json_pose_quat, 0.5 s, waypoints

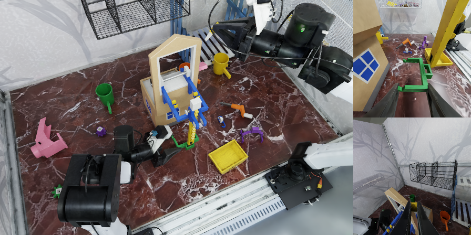R 301 -106 452, 80 59 -2, 58 -79 -20, 12. L 238 41 74, 5 -96 -29, -100 -5 0, 52. Camera -105 181 857, 47 -21 -86, -40 -92 0
{"right": {"position": [0.301, -0.106, 0.452], "rotation": [0.285, -0.699, -0.153, -0.638], "gripper": 0.012}, "left": {"position": [0.238, 0.041, 0.074], "rotation": [0.410, 0.582, -0.552, 0.434], "gripper": 0.052}}

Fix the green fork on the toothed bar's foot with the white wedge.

{"right": {"position": [0.264, -0.066, 0.473], "rotation": [0.221, -0.611, -0.313, -0.693], "gripper": 0.000}, "left": {"position": [0.236, 0.038, 0.077], "rotation": [0.421, 0.568, -0.551, 0.442], "gripper": 0.012}}
